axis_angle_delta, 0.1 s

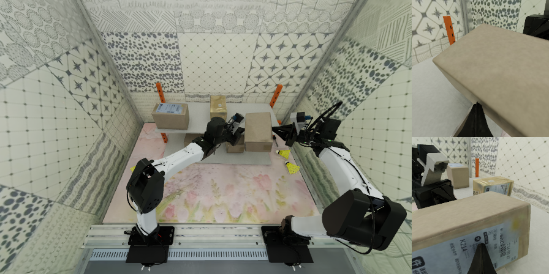R 381 -261 331, 51 85 -13, 86 -50 5, 0. L 401 -126 302, 47 -86 -17, -88 -48 -1, 0. Camera -36 57 783, 63 0 -77, 0 -100 0

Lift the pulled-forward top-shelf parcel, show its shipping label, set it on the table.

right position: -5.4 3.6 -0.7; rotation: 0.12 0.14 0.98 7.7
left position: -5.6 1.4 2.4; rotation: -0.24 -0.38 -0.89 10.2; gripper: 0.0
